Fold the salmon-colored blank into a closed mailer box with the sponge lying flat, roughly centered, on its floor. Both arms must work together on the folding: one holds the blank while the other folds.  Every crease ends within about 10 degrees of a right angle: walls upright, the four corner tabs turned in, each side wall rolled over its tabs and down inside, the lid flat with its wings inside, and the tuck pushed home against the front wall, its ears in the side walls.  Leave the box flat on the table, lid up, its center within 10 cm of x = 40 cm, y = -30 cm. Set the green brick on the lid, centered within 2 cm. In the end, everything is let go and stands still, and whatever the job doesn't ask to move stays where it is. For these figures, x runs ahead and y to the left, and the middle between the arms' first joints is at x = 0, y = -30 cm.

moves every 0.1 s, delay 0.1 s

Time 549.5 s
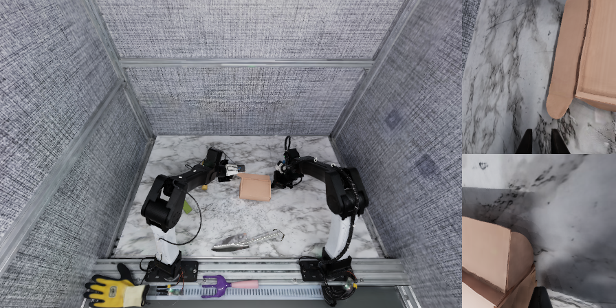C550 R552718373450587505586550489000 L505700388559567544513546412013

L494507493473481498500
L494512492472481499500
L494518491470481499500
L495521490469481500500
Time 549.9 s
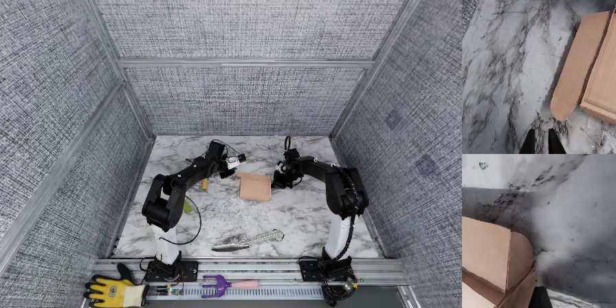C550 R552718373450587505586550489000 L506696389556572540531527409012

L495520490470481500500
L496519490470481500500
L496518489470481499500
L496518489470481499500
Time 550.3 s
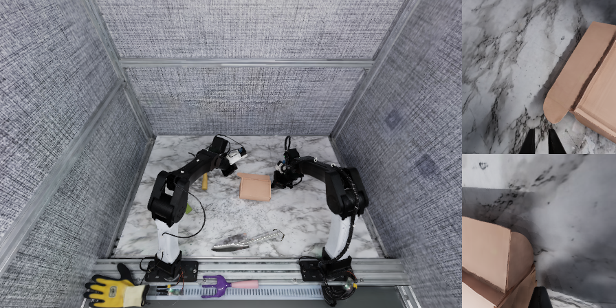C550 R552718373450587505586550489000 L506697390553579532547504412012

L496519487470482499500
L497517487470482499495
L497517487470482498495
L497516486469483497493
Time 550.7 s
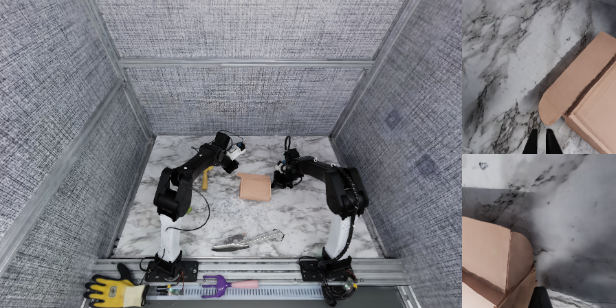C550 R552718373450587505586550489000 L507698391550583524562485423003

L497516485469483497500
L498516485469483497500
L497515485469482497500
L496514485468482497500
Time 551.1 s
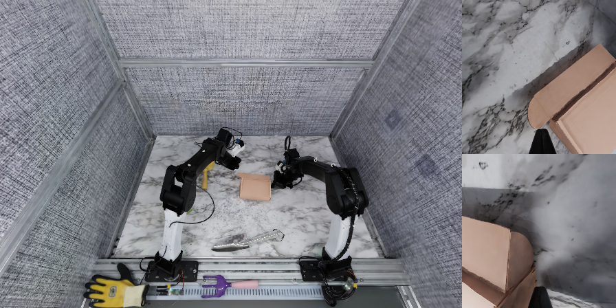C550 R552718373450587505586550489000 L509698390551585514572466439000

L495514486468482497500
L494514487468482497500
L493514486468482497500
L493514485468482497500
